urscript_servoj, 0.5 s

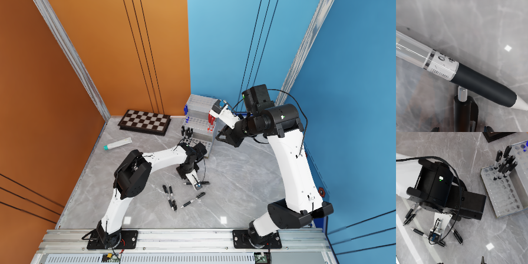R joints 19 87 125 -91 -24 -28, 264 -138 397, 36 56 -74, 83 -56 -3, 27. L joints -48 126 97 -57 -5 100, 296 -3 19, 7 4 -100, -52 85 0, 33. Camera -126 -55 878, 65 0 -76, 0 -100 0
servoj([0.3334, 1.5243, 2.1782, -1.5878, -0.4267, -0.4963]) # right
rq_move(184) # right
servoj([-0.8399, 2.1906, 1.6874, -0.9913, -0.0792, 1.7504]) # left
rq_move(166) # left

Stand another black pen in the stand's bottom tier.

rq_move(181) # right
servoj([-0.8366, 2.1969, 1.6632, -0.9635, -0.0777, 1.7537]) # left
rq_move(165) # left
